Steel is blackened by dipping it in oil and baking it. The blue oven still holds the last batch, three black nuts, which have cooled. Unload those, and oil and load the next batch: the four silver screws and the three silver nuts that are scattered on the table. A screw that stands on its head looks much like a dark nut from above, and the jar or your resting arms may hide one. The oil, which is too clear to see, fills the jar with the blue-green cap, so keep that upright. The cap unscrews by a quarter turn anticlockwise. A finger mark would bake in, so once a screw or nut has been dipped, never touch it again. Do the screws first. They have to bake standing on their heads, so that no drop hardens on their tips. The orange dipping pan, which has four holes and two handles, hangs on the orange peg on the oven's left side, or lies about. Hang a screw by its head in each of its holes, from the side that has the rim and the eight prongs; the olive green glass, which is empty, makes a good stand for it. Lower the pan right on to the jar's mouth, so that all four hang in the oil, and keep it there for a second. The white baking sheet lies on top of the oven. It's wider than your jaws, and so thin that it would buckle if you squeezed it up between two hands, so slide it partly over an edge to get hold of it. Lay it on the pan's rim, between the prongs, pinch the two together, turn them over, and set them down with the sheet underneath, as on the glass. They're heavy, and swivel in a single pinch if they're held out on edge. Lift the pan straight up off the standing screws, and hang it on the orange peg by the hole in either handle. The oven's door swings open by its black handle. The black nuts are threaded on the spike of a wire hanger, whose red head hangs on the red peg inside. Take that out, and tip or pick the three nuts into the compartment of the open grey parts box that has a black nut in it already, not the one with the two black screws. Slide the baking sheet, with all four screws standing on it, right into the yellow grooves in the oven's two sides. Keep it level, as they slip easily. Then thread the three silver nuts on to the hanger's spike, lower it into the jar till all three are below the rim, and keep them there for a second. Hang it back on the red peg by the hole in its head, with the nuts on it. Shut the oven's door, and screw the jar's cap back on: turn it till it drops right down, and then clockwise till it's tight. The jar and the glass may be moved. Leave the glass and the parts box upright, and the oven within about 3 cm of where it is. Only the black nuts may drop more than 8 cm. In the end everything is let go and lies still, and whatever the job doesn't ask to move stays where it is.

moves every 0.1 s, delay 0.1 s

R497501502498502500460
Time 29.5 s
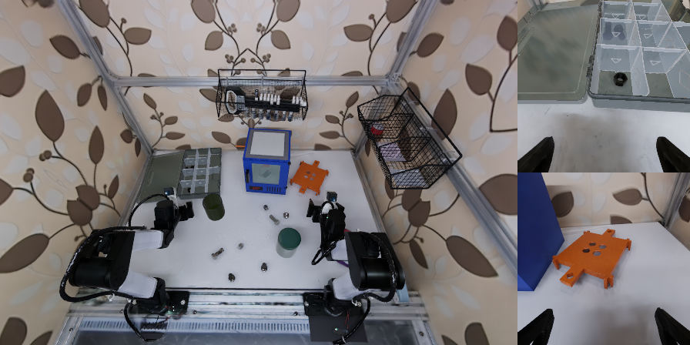C551 R564705373505530595600504494094 L411712376492553584599496512094

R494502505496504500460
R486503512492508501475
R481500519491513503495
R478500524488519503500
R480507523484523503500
